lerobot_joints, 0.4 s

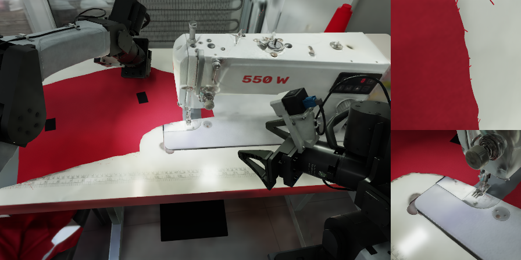R joints 4 15 12 -23 -31 -14, 201 -207 141, 72 58 -38, 62 -78 0, 92. L joints -30 153 134 -32 -2 -104, 572 -19 39, 57 -30 -77, 76 -17 63, 9. Camera -81 -14 530, 63 -16 -76, -18 -98 6
{"right_j1.pos": 4.3, "right_j2.pos": 15.4, "right_j3.pos": 12.2, "right_j4.pos": -23.3, "right_j5.pos": -31.3, "right_j6.pos": -14.2, "right_grip.pos": 100, "left_j1.pos": -30.5, "left_j2.pos": 152.6, "left_j3.pos": 134.3, "left_j4.pos": -32.0, "left_j5.pos": -2.0, "left_j6.pos": -103.8, "left_grip.pos": 9}

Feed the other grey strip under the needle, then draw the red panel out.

{"right_j1.pos": 4.3, "right_j2.pos": 15.4, "right_j3.pos": 12.2, "right_j4.pos": -23.3, "right_j5.pos": -31.3, "right_j6.pos": -14.2, "right_grip.pos": 100, "left_j1.pos": -29.1, "left_j2.pos": 153.4, "left_j3.pos": 135.3, "left_j4.pos": -29.4, "left_j5.pos": -2.9, "left_j6.pos": -102.8, "left_grip.pos": 0}
